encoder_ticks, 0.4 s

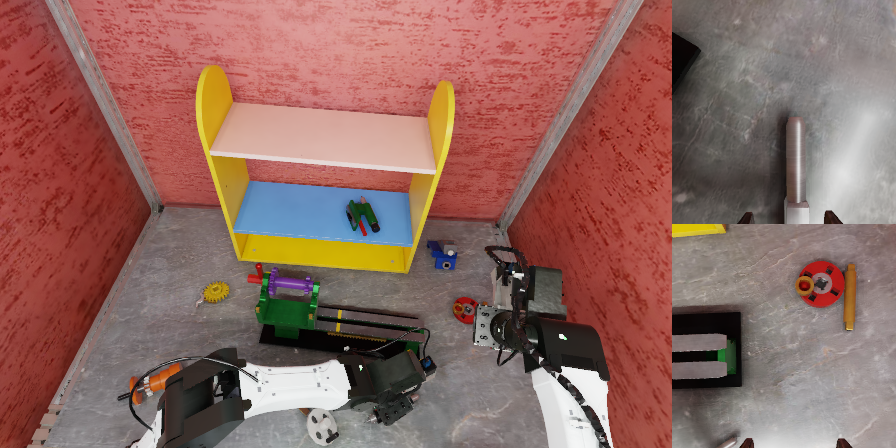R joints -7 62 71 -67 -1 0, 255 -331 255, 52 -6 -85, -11 -99 0, 39. L joints -71 123 89 -26 0 -9, 170 -187 57, 16 -47 -87, -89 -46 8, 33. Camera -60 -33 882, 66 0 -75, 4 -100 3
1974,2757,2854,1283,2042,2046,39,1243,3443,3060,1748,2046,1943,33

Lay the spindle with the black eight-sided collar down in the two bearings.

1974,2757,2854,1283,2042,2046,39,1225,3522,3120,1778,2011,1958,32
